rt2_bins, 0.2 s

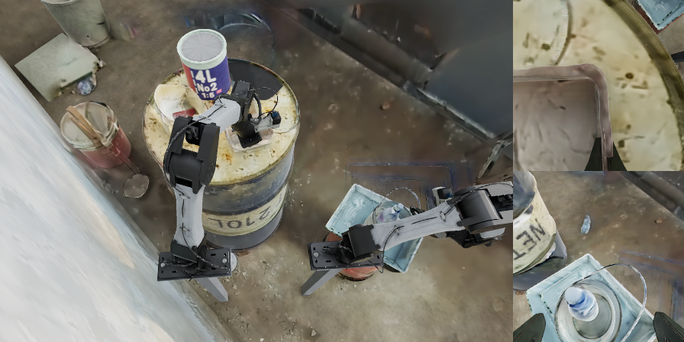R 164 -554 790, 80 18 -58, 21 -98 -2, 91. L 386 19 921, 11 -34 -94, -97 -25 -2, 5. Camera -198 48 1816, 46 -3 -89, -6 -100 -1

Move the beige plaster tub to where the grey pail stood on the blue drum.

0 128 128 128 128 128 128 0 146 115 128 128 129 128 255
